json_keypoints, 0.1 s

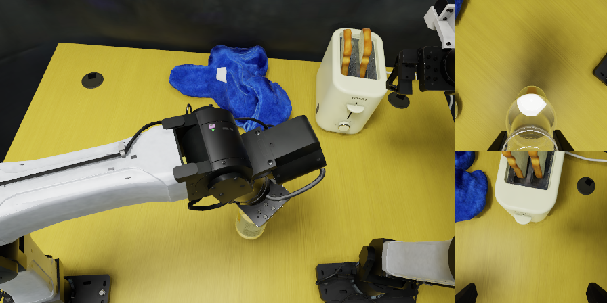R 274 -358 301, 46 1 -89, -3 -100 -3, 95. L 121 -79 210, 24 -30 -92, -79 -62 -1, 40. Camera -83 3 710, 50 -5 -87, -5 -100 3
{"right": {"points": [219.5, -359.1, 407.6, 276.0, -300.7, 302.3, 272.8, -415.2, 299.4]}, "left": {"points": [91.7, -43.0, 321.0, 97.2, -97.6, 210.2, 144.3, -60.8, 210.5]}}

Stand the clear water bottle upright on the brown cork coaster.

{"left": {"points": [90.7, -41.0, 324.9, 99.5, -95.4, 214.8, 143.0, -61.1, 215.3]}}
